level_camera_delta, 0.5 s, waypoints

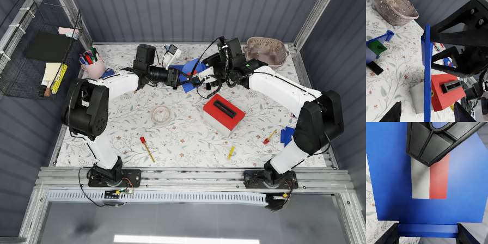R 87 644 584, -43 65 63, -36 -76 54, 60. L 8 658 553, 95 31 10, 28 -64 -72, 57. Camera 840, -1 88 47, 100 1 0

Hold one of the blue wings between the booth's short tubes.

R500497500500500500520 L500496503501499500443
